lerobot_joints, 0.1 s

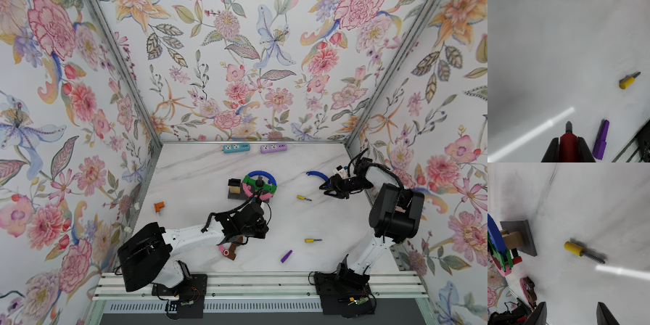R joints -19 107 77 -61 -45 1, 356 -303 100, 21 67 -72, -26 -67 -70, 39. L joints -58 83 44 -11 7 -46, 182 -20 89, 25 -60 -76, -32 -79 52, 13. Camera -128 70 892, 63 -1 -77, -1 -100 0
{"right_j1.pos": -19.2, "right_j2.pos": 107.3, "right_j3.pos": 76.7, "right_j4.pos": -60.7, "right_j5.pos": -44.6, "right_j6.pos": 0.6, "right_grip.pos": 41, "left_j1.pos": -57.7, "left_j2.pos": 82.9, "left_j3.pos": 44.4, "left_j4.pos": -11.4, "left_j5.pos": 6.7, "left_j6.pos": -46.1, "left_grip.pos": 14}

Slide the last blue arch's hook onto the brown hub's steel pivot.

{"right_j1.pos": -18.3, "right_j2.pos": 111.0, "right_j3.pos": 81.5, "right_j4.pos": -61.2, "right_j5.pos": -39.7, "right_j6.pos": -6.9, "right_grip.pos": 42, "left_j1.pos": -57.9, "left_j2.pos": 78.2, "left_j3.pos": 47.7, "left_j4.pos": -27.4, "left_j5.pos": 4.1, "left_j6.pos": -50.3, "left_grip.pos": 0}
